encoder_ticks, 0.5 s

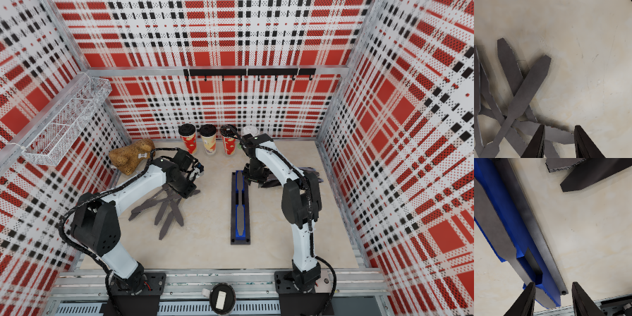R joints 24 117 108 -83 -1 44, 348 -144 135, -5 0 -100, -33 -94 1, 37. L joints -26 98 77 -55 0 13, 326 141 115, 21 -12 -97, -63 -78 -4, 29. Camera -131 -67 883, 64 0 -76, -1 -100 -1
2322,3382,3278,1104,2036,2545,37,1749,3161,2921,1422,2052,2191,29

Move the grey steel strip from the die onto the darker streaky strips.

2426,3368,3225,1154,2047,2455,38,1926,3116,2865,1417,2169,2576,28
